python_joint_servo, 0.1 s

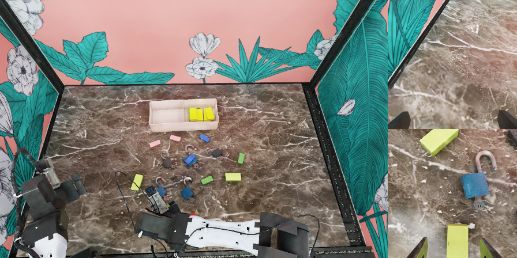R joints 78 109 71 -28 23 41, 164 102 54, 47 28 -83, 50 -86 -1, 54. L joints 21 46 30 -26 1 0, 247 411 139, 68 31 -67, 41 -91 0, 91. Camera -10 3 920, 49 -2 -87, -3 -100 0
right.servo_j([1.361, 1.910, 1.247, -0.483, 0.406, 0.723])
right.gripper.move(0.054)
left.servo_j([0.361, 0.798, 0.526, -0.454, 0.011, -0.004])
left.gripper.move(0.091)

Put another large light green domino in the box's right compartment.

right.servo_j([1.361, 1.925, 1.215, -0.443, 0.424, 0.728])
right.gripper.move(0.055)
